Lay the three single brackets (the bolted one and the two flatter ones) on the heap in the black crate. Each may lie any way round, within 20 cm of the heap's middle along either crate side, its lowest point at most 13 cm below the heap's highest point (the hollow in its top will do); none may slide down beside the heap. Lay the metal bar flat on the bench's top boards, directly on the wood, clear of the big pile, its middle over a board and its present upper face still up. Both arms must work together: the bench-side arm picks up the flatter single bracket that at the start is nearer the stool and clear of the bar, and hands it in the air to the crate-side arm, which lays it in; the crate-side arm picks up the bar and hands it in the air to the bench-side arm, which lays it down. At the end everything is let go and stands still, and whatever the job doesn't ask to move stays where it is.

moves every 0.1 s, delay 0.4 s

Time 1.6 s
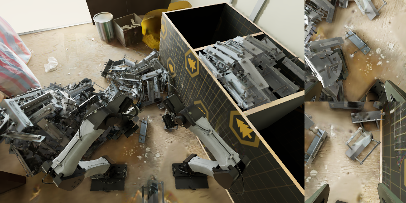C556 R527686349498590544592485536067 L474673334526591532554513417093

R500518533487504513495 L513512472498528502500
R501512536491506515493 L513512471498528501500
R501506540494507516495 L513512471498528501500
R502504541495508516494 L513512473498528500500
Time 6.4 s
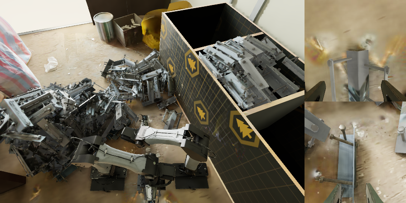C556 R490721346509581559599497488037 L498722269499594466400499500083

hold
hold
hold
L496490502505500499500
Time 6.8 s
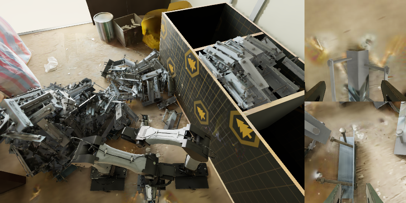C556 R490720346509580559599498488037 L498722269499594466400499500083

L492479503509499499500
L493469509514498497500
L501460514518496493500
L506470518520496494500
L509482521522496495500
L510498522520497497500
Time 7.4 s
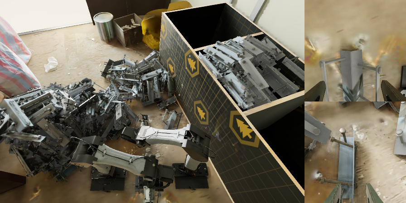C556 R490720346509580559599498488037 L494721269494595470400494501083

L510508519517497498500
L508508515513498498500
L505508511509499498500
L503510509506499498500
